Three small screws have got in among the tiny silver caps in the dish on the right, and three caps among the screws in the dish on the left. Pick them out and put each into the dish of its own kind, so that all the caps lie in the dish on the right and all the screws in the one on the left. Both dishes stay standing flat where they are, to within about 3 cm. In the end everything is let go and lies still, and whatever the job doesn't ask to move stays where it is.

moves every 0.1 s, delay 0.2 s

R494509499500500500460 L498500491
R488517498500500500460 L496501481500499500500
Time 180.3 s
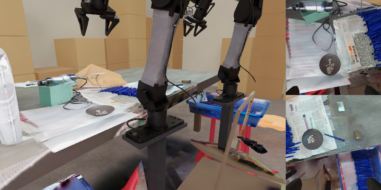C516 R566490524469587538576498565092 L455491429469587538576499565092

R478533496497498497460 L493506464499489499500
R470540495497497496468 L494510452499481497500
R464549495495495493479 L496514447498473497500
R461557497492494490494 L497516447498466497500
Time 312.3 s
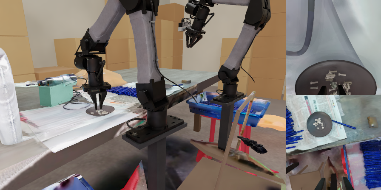C516 R563505512474591531576500565024 L452563426499600502590500543017

L501505499
L501506499
L501505499
L501505499
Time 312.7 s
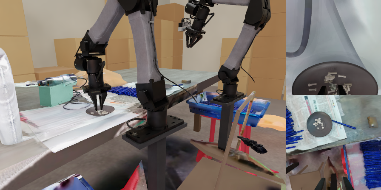C516 R563505512474591531576500565024 L453564426500600501590500544017

L501504500
L500504500
L500504500
L500504501
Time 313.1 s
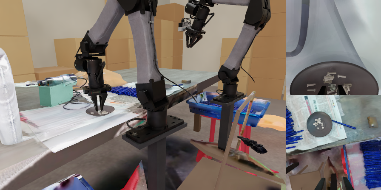C516 R563505512474591531576500565024 L453565425500600501590500544017

L500503501
L499502501
L499501501
L499500501
hold
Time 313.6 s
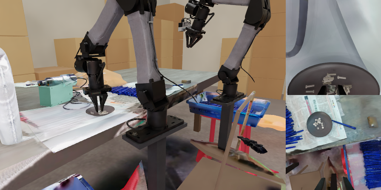C516 R563505512474591531576500565024 L453565425501600500589499545017

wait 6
L499500501500500500495
L499500501500500500495
L499500501500500500495
L499500501500500499495
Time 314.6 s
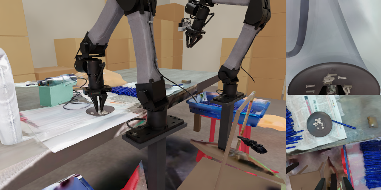C516 R563505512474591531576500565024 L453566425501600500589500545012

L499500501501500499495
L500500502501500499495
L499496503502500500495
L498492504503500502495
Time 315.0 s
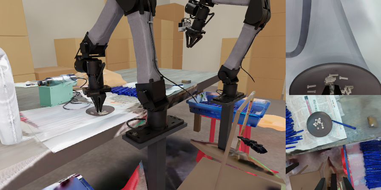C516 R563505512474591531576500565024 L453566425500600499589500545008

L495484505505500505507
L493476507507500507500
L496469507510506506500
L500465506513513503500
L504467504513516500500
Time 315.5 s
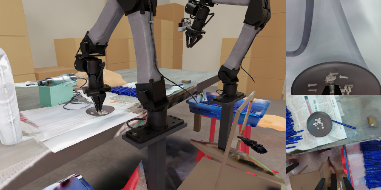C516 R563505512474591531576500565024 L452563426497600502589502545008

L509471502512517497500
L509477502509514498500
L507481504507510499500
L505483504505506500500
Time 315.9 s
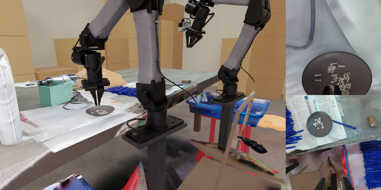C516 R563505512474591531576500565024 L453558425499599510594498533008

L503485504505504500500
L502485504505503500500
L502485504505502501500
L500486503504501501500
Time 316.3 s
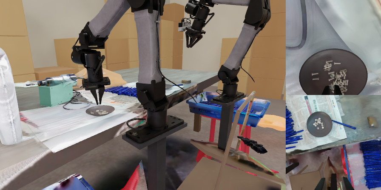C516 R563505512474591531576500565024 L454557426500599512596496529008

L500490502
L500496501
hold
hold
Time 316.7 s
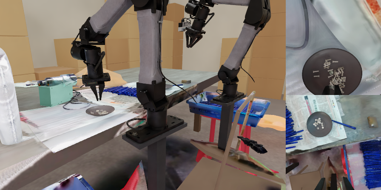C516 R563505512474591531576500565024 L454553427499599515596496528008

hold
hold
L506494509500501500508
L513488518501501500500
L526481536503503501500
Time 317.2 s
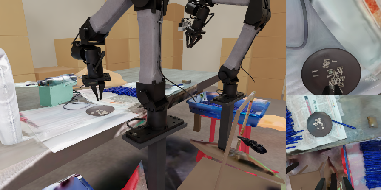C516 R563505512474591531576500565024 L454553426500599515596496528008

L537477550504504501500
L545479560506504501500
L547483563507503501500
L548490564508502500500
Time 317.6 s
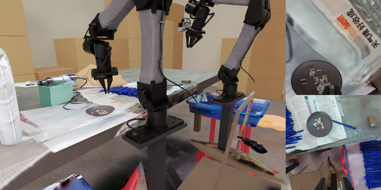C516 R563505512474591531576500565024 L464547441500598519598497518008

L546493567510502501500
L544498571511503501500
L542503576512504502500
L542504579513505502500
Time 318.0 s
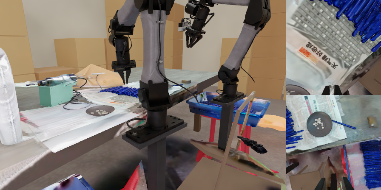C516 R563505512474591531576500565024 L483543459503597526600495507008

L542503582514505503500
L542501583514505504500
L542501584515505504500
L543503583514504504500
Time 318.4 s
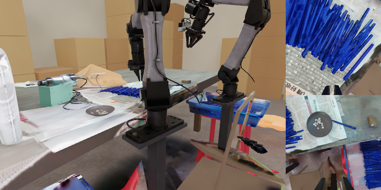C516 R563505512474591531576500565024 L500544480508594534600494494008

L542504582513503504500
L543506582511502504500
L544508581510501504500
L544515577508499503500
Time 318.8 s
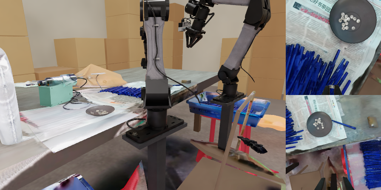C516 R563505512474591531576500565024 L516543504511590542599496484008

L543524571504497503500
L531543550500495503500
L519558531498494503500
L505561510496494504500
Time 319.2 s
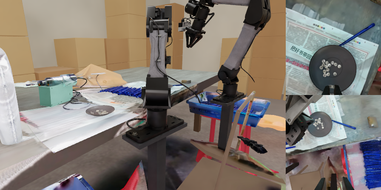C516 R563505512474591531576500565024 L532545529513585551598497480008

L500551508498495503500
L498536510502495503500
L499530511503496503500
L499527510503496503500
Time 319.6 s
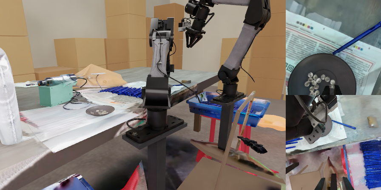C516 R563505512474591531576500565024 L534557528511589545598497481008

L498525509503496503500
L498524507502496503500
L498524507502496503500
L499521507502497503500
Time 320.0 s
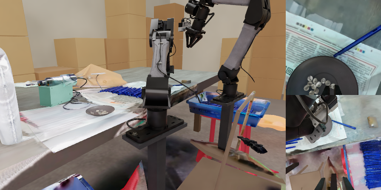C516 R563505512474591531576500565024 L534558529511588546598497482008

L499521507502497503500
L498520506501497502500
L500514505
L501505504
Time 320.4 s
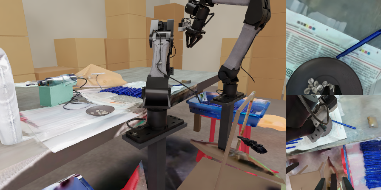C516 R563505512474591531576500565024 L533562530508588547599499484008

L502497503
L503495502
L502496500
L501497499
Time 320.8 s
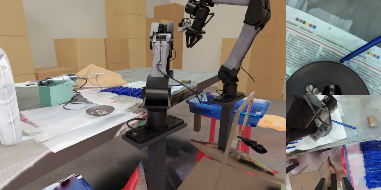C516 R563505512474591531576500565024 L533564531507588548599500485008

L500497499
L500497499
L500498499
L500498499
L500498499
L500497500
L500497500
L500497500
L500497500500500500521
L500497500500500500521
L500497500500500500511
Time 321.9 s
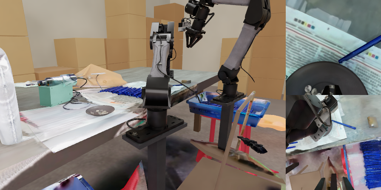C516 R563505512474591531576500565024 L533565531507588548599500485017

L500497500
L500497500
L500497500
L500494501
